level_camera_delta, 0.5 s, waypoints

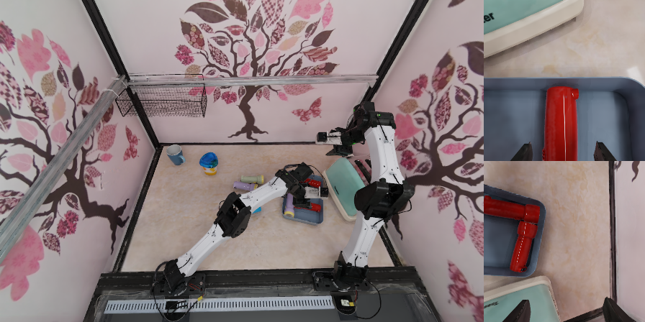R 367 601 581, -33 86 38, 5 -39 92, 58. L 303 802 431, 63 77 -5, -23 13 -97, 47. Camera 879, 0 76 64, 100 0 0

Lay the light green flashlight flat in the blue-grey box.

R385578505488500500501 L378420428501500514547
